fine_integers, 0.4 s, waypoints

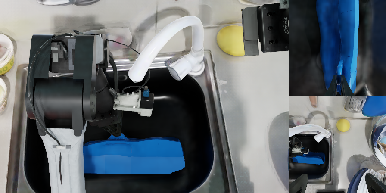R 273 -204 460, 48 -2 -88, -1 -100 1, 92. L 283 73 84, -42 -24 -88, -91 9 41, 8. Camera -74 39 971, 45 -4 -89, -10 -100 0
27300,-20374,45979,30285,-111,7736,9220,28343,7295,8437,18327,-19100,-1658,799

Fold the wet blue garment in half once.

27307,-20373,45994,30281,-109,7747,9220,30696,8099,6885,18947,-19401,-1436,0
